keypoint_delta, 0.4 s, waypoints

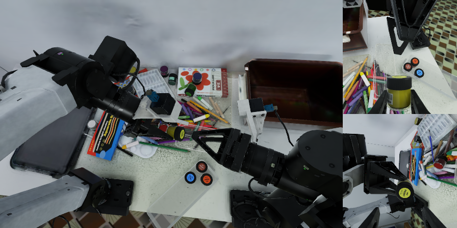R 47 348 79, -85 30 44, 33 94 0, 59. L -22 370 107, 77 57 -29, -33 -4 -94, 32. Camera 557, -5 93 37, 100 5 0

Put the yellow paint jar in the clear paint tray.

R480499513496499492496508482 L498499497506494506504491494
